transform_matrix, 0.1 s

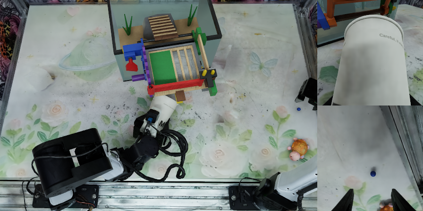R 295 -469 62, 1 0 -100, -49 -87 -1, 57. L 254 20 23, 86 -36 -37, -38 -92 1, 68. Camera -1 3 844, 34 2 -94, 1 -100 -2
right matrix: 0.870 -0.493 0.011 0.295 -0.493 -0.870 0.001 -0.469 0.009 -0.007 -1.000 0.062; gripper: 0.057
left matrix: 0.344 -0.383 0.857 0.254 -0.128 -0.923 -0.361 0.020 0.930 0.014 -0.367 0.023; gripper: 0.068

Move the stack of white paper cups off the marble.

right gripper: 0.056
left matrix: 0.221 -0.409 0.885 0.257 -0.054 -0.911 -0.408 -0.007 0.974 0.042 -0.223 0.046
